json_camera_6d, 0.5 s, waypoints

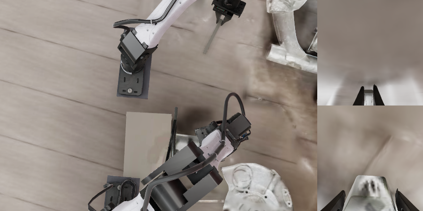R 153 130 1058, -1 18 98, 26 95 -17, 70. L 215 -294 1146, -15 46 88, 90 44 -7, 11. Camera 1089, 0 -18 -98
{"right": {"position": [0.153, 0.130, 1.058], "rotation": [0.965, -0.258, 0.056, 0.264, 0.949, -0.173], "gripper": 0.070}, "left": {"position": [0.215, -0.294, 1.146], "rotation": [0.414, -0.774, 0.478, 0.897, 0.436, -0.071], "gripper": 0.011}}

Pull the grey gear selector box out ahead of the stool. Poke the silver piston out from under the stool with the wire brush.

{"right": {"position": [0.198, 0.109, 1.038], "rotation": [0.965, -0.255, 0.054, 0.261, 0.948, -0.181], "gripper": 0.062}, "left": {"position": [0.204, -0.291, 1.094], "rotation": [0.629, -0.637, 0.446, 0.747, 0.654, -0.119], "gripper": 0.004}}
